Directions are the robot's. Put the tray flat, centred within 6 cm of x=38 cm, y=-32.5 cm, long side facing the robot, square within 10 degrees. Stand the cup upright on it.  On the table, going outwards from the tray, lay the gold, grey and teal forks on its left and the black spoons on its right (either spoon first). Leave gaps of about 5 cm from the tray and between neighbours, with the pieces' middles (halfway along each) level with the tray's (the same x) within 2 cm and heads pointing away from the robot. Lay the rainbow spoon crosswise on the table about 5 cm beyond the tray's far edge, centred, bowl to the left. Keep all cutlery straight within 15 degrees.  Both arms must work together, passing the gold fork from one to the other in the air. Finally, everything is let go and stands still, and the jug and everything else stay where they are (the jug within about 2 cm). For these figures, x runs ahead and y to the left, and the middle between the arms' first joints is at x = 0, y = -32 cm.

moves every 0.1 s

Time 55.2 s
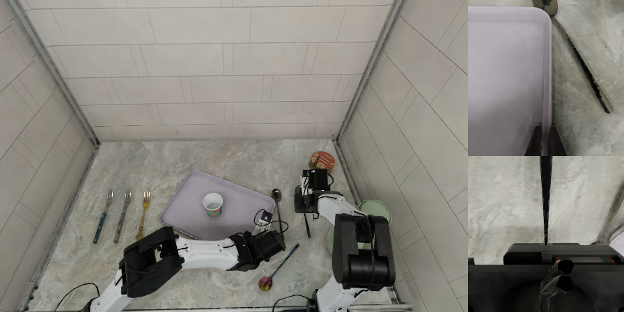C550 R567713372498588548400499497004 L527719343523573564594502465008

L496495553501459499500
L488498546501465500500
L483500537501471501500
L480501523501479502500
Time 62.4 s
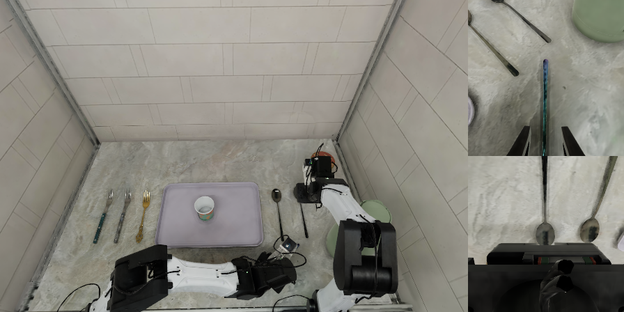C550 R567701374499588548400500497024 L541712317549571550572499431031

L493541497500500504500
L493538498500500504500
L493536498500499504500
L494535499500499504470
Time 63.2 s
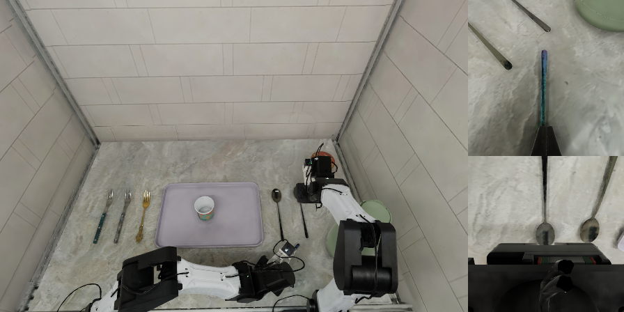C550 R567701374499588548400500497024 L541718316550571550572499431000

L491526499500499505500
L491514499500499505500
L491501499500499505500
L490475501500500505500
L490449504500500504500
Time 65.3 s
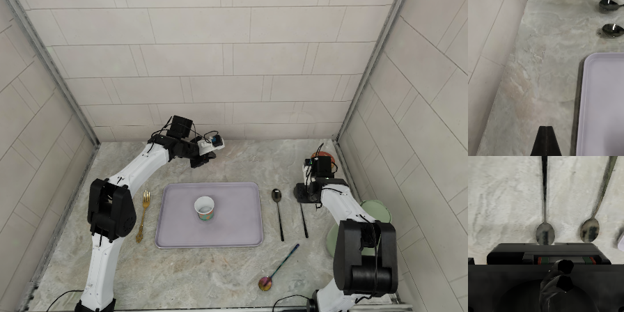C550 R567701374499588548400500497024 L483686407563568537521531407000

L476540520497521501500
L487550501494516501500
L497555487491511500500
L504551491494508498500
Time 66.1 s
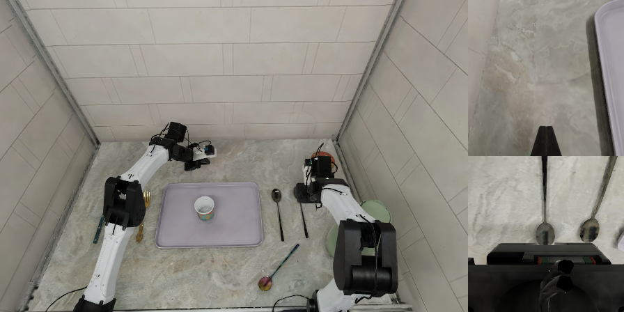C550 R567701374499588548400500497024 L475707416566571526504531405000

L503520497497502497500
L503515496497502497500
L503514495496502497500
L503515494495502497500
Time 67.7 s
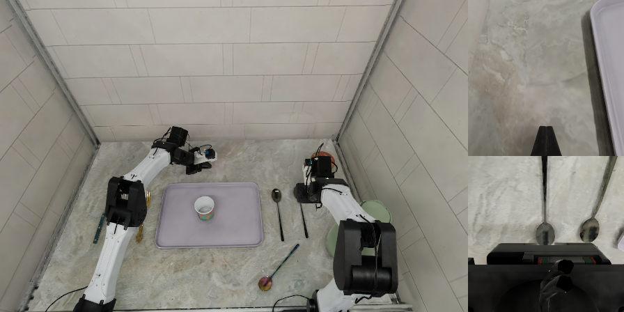C550 R567701374499588548400500497024 L476712414568569523503528404000

L505471491500498500500
L508454486499497500500
L515450476499494500500
L521445472501492500500
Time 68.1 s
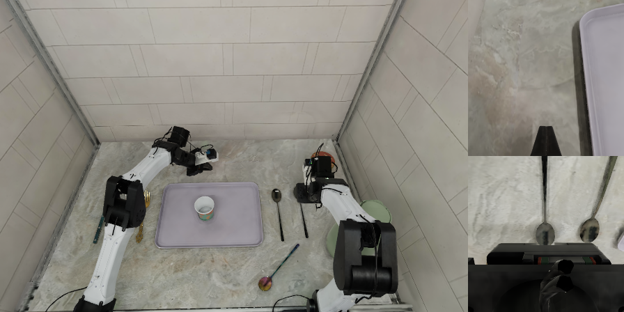C550 R567701374499588548400500497024 L479708408567571519505522403000

L531456455501487500514
L540466446501483499509
L546476437500479498516
L551475439502476497508
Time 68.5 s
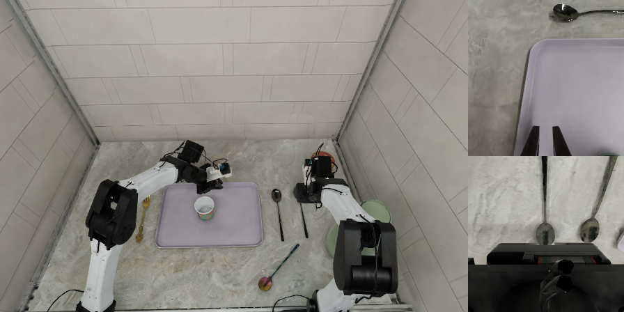C550 R567701374499588548400500497024 L490705386564575518511514402013

L550473444503473495516
L547471448503471494510
L545470450503469493506
L544472450502468493500
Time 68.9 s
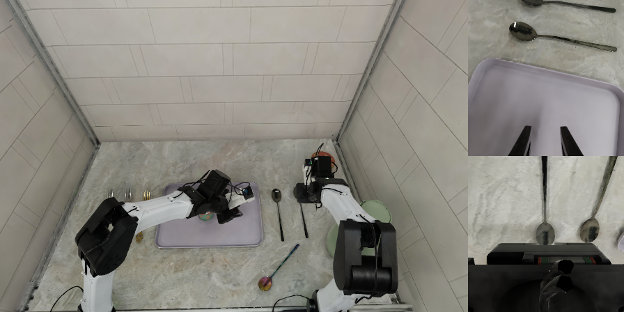C550 R567701374499588548400500497024 L509705357558577526530510405029

L543473448501468492500
L542475446500468491500
L541476445500467491500
L540476445500467491500
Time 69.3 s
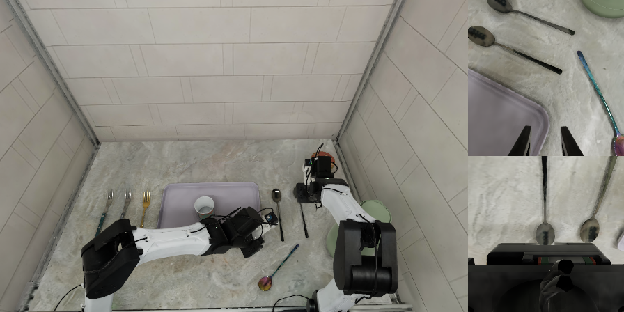C550 R567701374499588548400500497024 L526704332553578534547506412029

L537476451500468491500
L536479458500469491500
L521495478500474494500
L508508493501478497500
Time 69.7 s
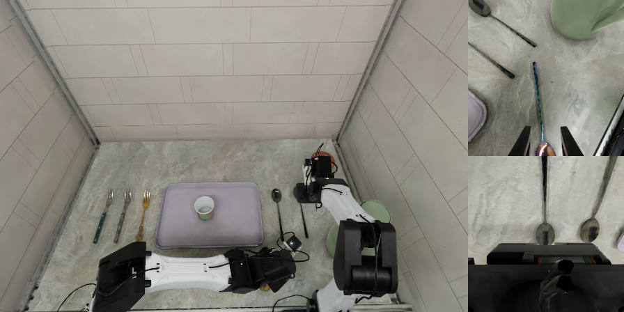C550 R567701374499588548400500497024 L540701312552575541562500422029

L498521508503483498500
L498525516504487498500
L501524513505491497500
L501524512505493497500
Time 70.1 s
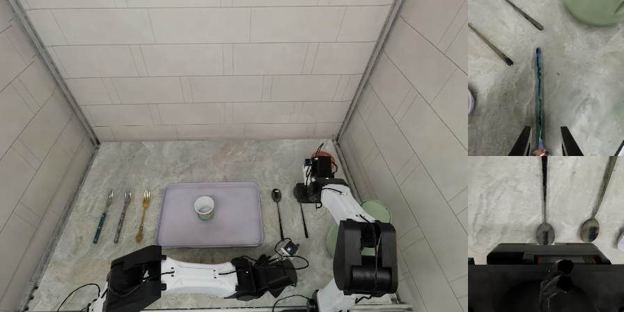C550 R567701374499588548400500497024 L539710312547576544568500427029

L502521511505494496500
L502517511505495496500
L503511511505495496500
L503507511505495496500
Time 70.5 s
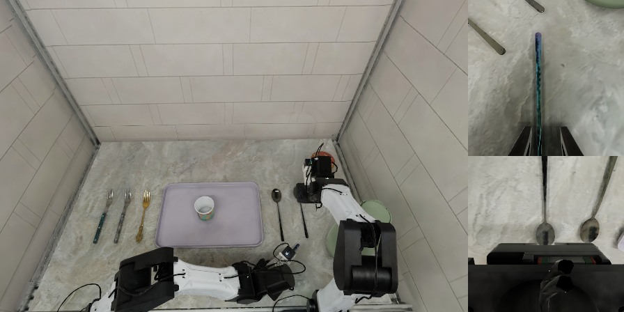C550 R567701374499588548400500497024 L539719312546577545569500428029

L502503511505495496500
L501502510505495497500
L500500510505495497500
L499501510504495498500
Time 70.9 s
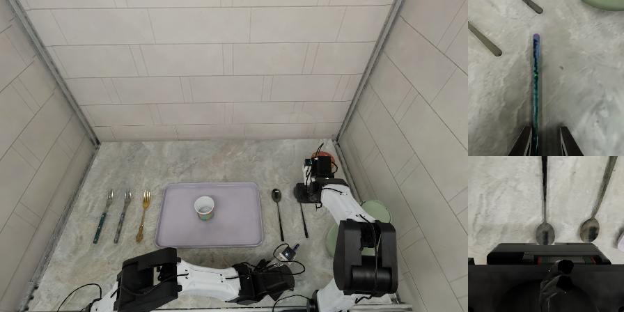C550 R567701374499588548400500497024 L540720313548575545569499428029

L497501509504495499500
L497501509504495500500
L496501509504495500500
L496501509504495500500
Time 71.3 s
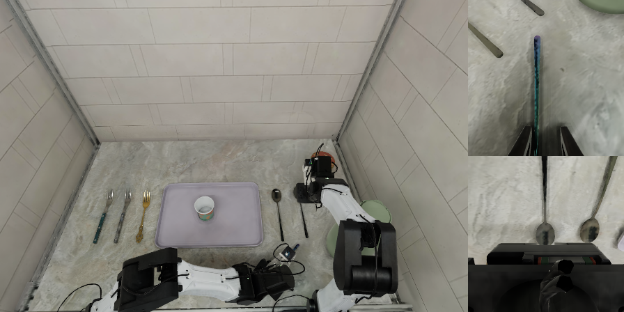C550 R567701374499588548400500497024 L540720313548574547570499429029

L496501508503496500500
L497501506502497500500
L497501504
L498501502
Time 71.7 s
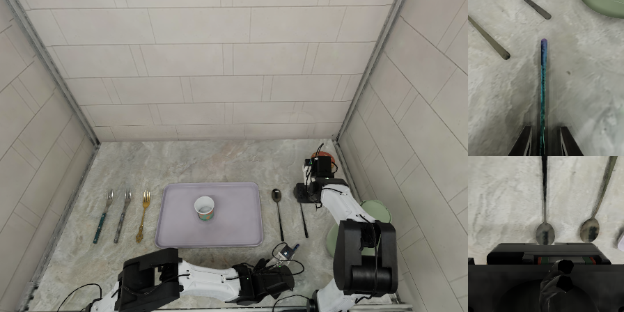C550 R567701374499588548400500497024 L539720315547573550572501431029

L498501501
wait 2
L499504501
L499508501
L499511501
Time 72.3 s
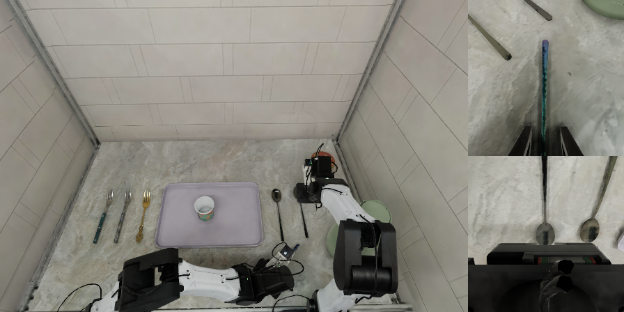C550 R567701374499588548400500497024 L540720315548572551572500431029

L498514501
L497515501499501502471
L496516499499501503471
L496516497498502504489
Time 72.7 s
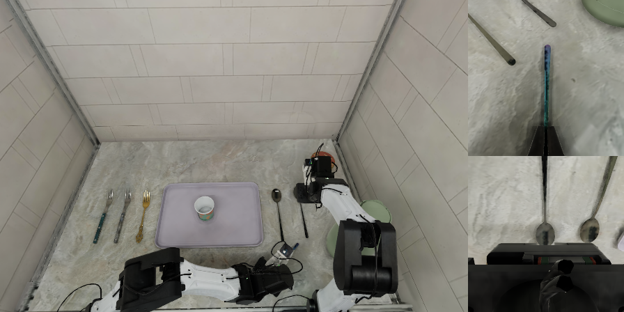C550 R567701374499588548400500497024 L540720317548570553574500432004

L496516495498503504500
L496515494498503504500
L496515494497503504500
L496503494497503505497
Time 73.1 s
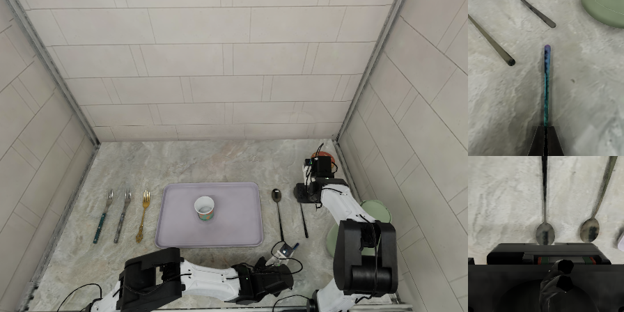C550 R567701374499588548400500497024 L540720317549570553574500432004

L496490494497503505497
L494465497498503505497
L494439500498503504497
L483418517500507504497
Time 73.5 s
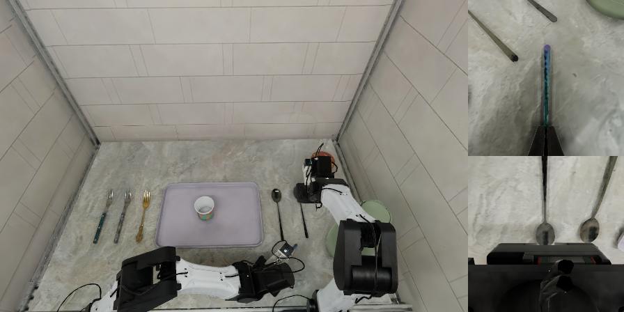C550 R567701374499588548400500497024 L537718316544575550572504431004

L477401535502510501497
L470404559505514497497
L465416571507518496497
L462441573508523497497
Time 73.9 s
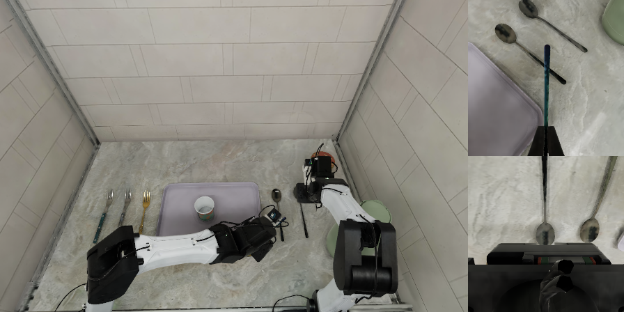C550 R567701374499588548400500497024 L524698337545576547567507426004

L460463568508526500497
L462473564509529500497
L467470563511530498497
L469467565512531496497
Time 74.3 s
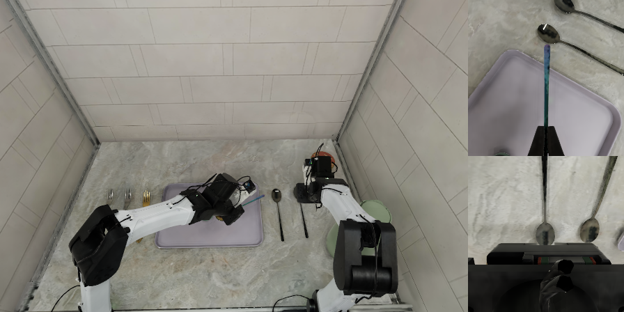C550 R567701374499588548400500497024 L505698362548578540553511416004

L472466567513532496497
L474465570514532495497
L473467569514532495497
L471468567514531495497
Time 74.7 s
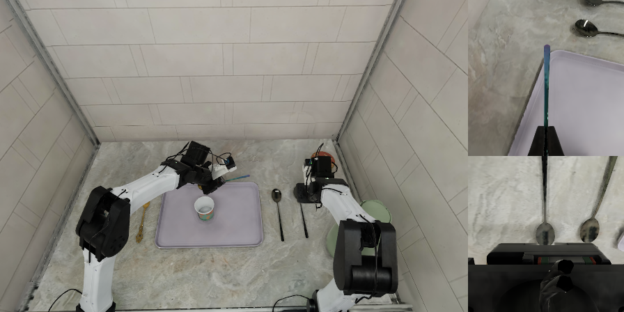C550 R567701374499588548400500497024 L492697385555576535536516408004

L469469566513531496497
L471477557512529496497
L473485548511528496497
L485500523507523497497
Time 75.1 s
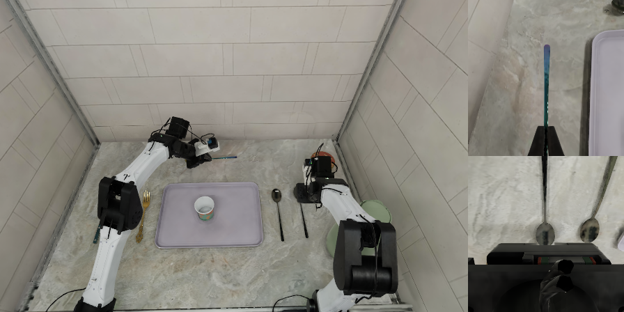C550 R567701374499588548400500497024 L476697414563572530515527405004

L496509505504518497497
L505515490501513497497
L513510494503510495497
L515509500505507494497
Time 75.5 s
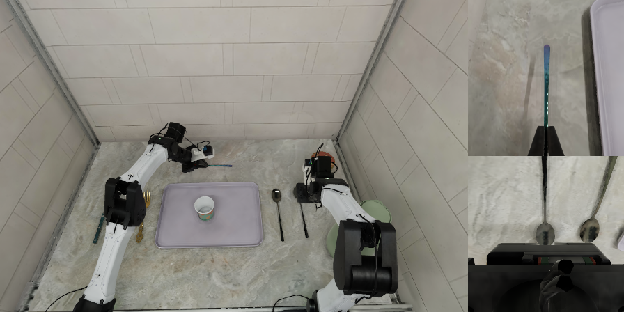C550 R567701374499588548400500497024 L473710413563574521506523403004

L515507507507505494497
L514499507508504494497
L514490507508504494497
L514480505508504494497
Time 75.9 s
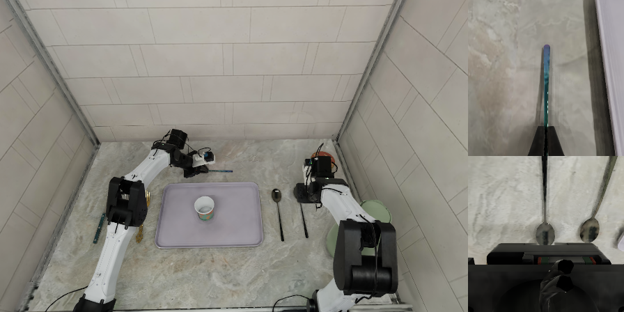C550 R567701374499588548400500497024 L473718413564574520505522403004

L514474506508504494497
L513474504507504494497
L513475503506504494497
L513475503506504494497
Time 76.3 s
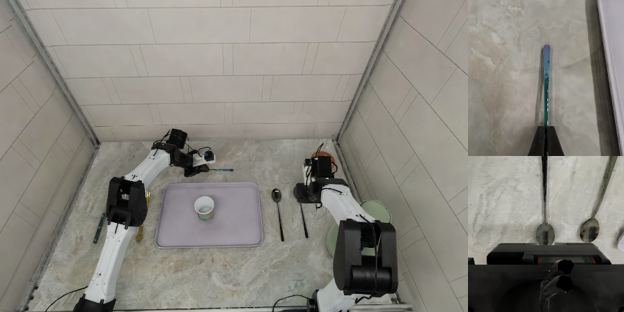C550 R567701374499588548400500497024 L474717414565573522505524403004

L511477502505504495497
L509478502505503496497
L506481503504502498497
L502485503503500499497
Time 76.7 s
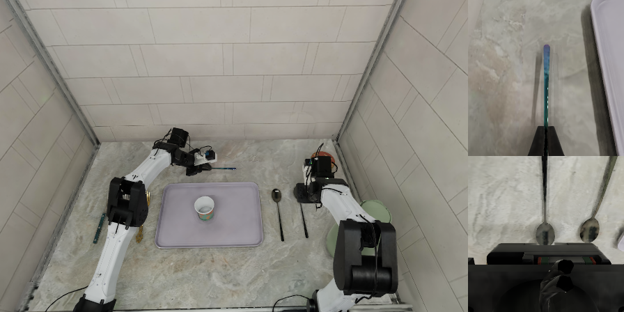C550 R567701374499588548400500497024 L476714415568570522503527404004

L500488503
L499494500
L498495500
L498495500
L498495500
L498496500
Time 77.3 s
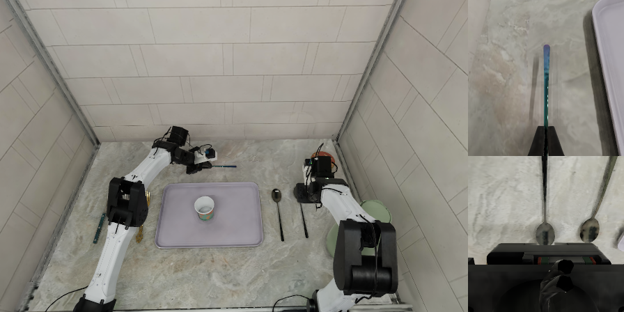C550 R567701374499588548400500497024 L477712415569569523503529404004

L499498499
L498501499
L498504499
L499506499
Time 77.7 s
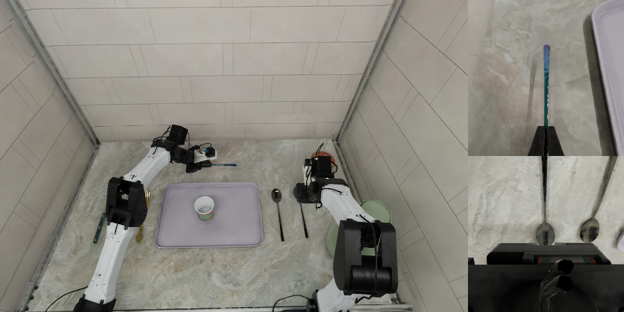C550 R567701374499588548400500497024 L477710415569569523503530405004

L499506499
R495495496501500500500 L499511500
R489490492503500500500 L501515500
R477472483506500500538 L502521501
R468454477509501500538 L504526502
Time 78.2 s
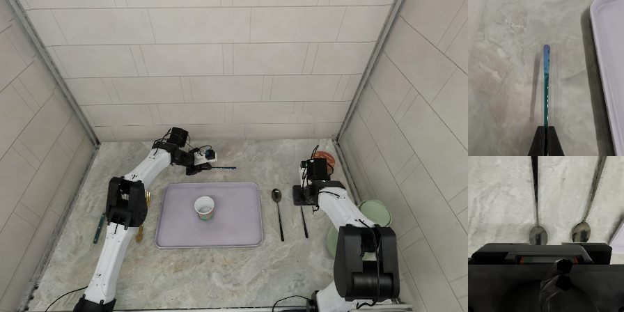C550 R561698371498587550400500495052 L476714414568570522503527404003

R476451482509502500540 L504523503
R489461488506503500531 L504520504
R502483493501504500520 L504517504502500500523
R505492497499504499505 L503517503501500500523
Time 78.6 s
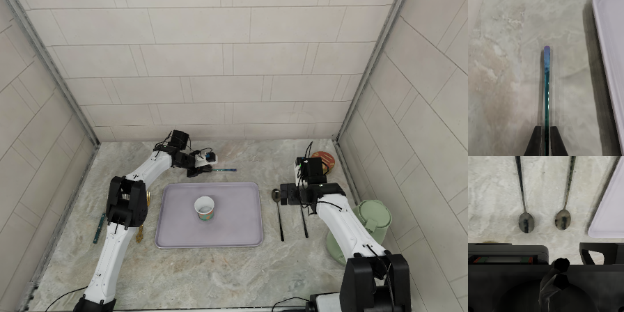C550 R556689367497584555400500495091 L477717415568569523503529404017

R505492499 L502517502500500500517
R504491501 L502516501
R503490503 L503513505502500499500
R503489503 L504510509505500499500
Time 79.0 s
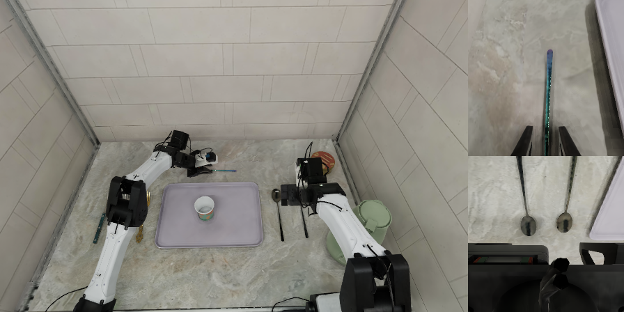C550 R556689367498584554400500496091 L477716416569568525503531405025

R502490503 L504491508505500499500
R502493502 L504472507504500499500
R501496501 L501447502502499500500
R501497500 L499424499502497500500
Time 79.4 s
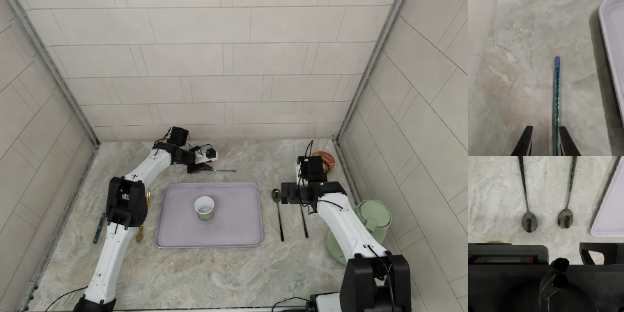C550 R557687367499584555400500497091 L477709417569567527504533406025

R501497500 L492417486497494501500
R501497500 L486419475493491502500
L477442462489484503505
L469465455488479503505
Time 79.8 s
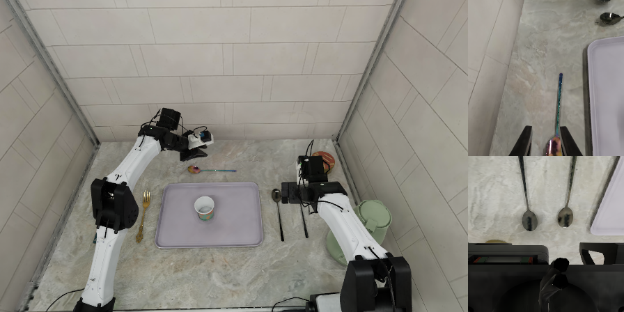C550 R557687367499583555400500497091 L474685412567568530510532406027

L455492441486469503525
L446500442490460502523
L441502444493455501535
L441495451496452500523
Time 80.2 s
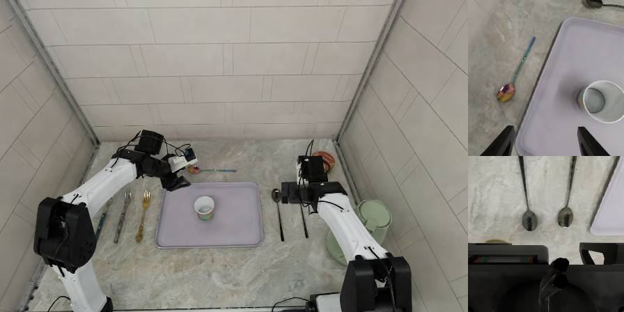C550 R557686367499583555400500497091 L457685380550579536543513411069

L441492456498451499530
L438495454496450498518
L436499451494450497510
L435502448493450496500
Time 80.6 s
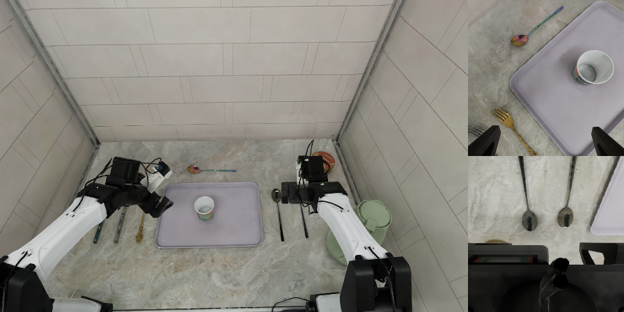C550 R557686367499583555400500497091 L440681359531580552578510438092

L437505445491452495500
L439508443490455495500
L451510456491464496500
L463511467491473497500
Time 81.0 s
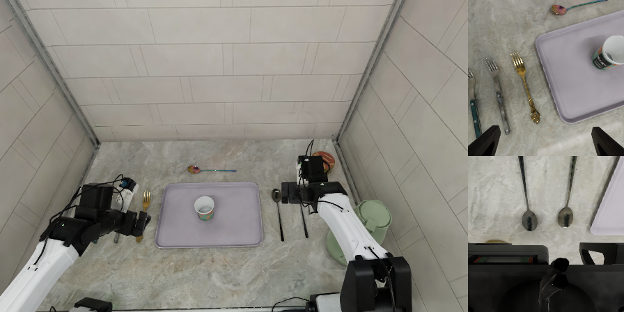C550 R557686367499583555400500497091 L425680341515580558596501473092

L479512484492483499500
L487512494493490500500
L492510500495494501500
L493508502497496502500
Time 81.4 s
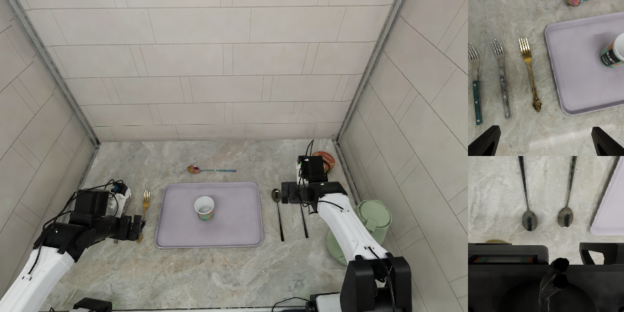C550 R557686367499583555400500497091 L422681337512582556598498482092

L494507503497496502500
L494507503498497502500
L495505503498497502500
L497503502
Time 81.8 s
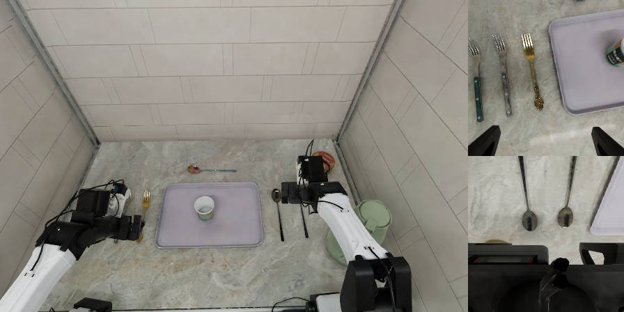C550 R557686367499583555400500497091 L421683337509584554599499485092

L499500502
L500499502
L501498501
L501498501
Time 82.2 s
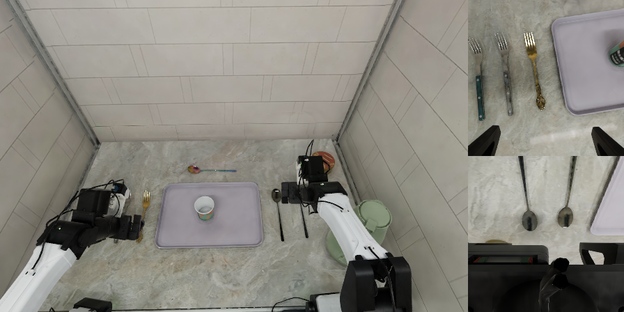C550 R557686367499583555400500497091 L420683338508584554599500486092

L501498501
L501498501
L501498501
L501498501
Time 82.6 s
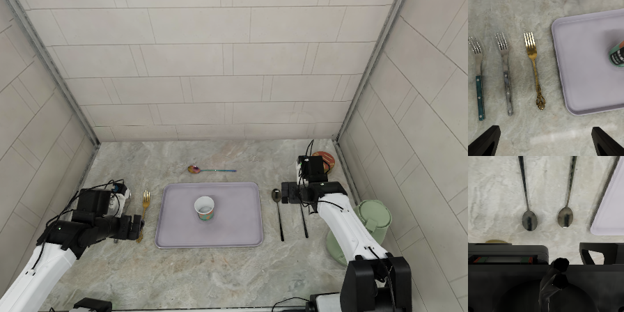C550 R557686367499583555400500497091 L420683338508584554599500486092

L501498501
L501498501
L501498501
L501498501
